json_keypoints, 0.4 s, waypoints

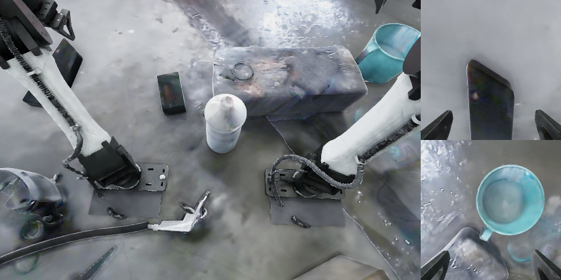R 362 -410 200, 18 -27 -94, -59 -80 12, 94. L 401 491 89, 5 2 -100, -16 -99 -3, 93. Camera -78 4 547, 33 3 -94, 4 -100 -1
{"right": {"points": [340.1, -376.7, 313.0, 395.8, -364.1, 193.1, 328.5, -455.0, 206.3]}, "left": {"points": [394.7, 488.2, 208.5, 392.0, 435.4, 86.9, 409.8, 546.8, 90.5]}}

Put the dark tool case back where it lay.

{"right": {"points": [340.2, -376.7, 313.1, 395.8, -364.1, 193.2, 328.5, -455.0, 206.5]}, "left": {"points": [392.9, 498.1, 196.2, 387.5, 444.5, 74.8, 403.6, 557.0, 77.6]}}
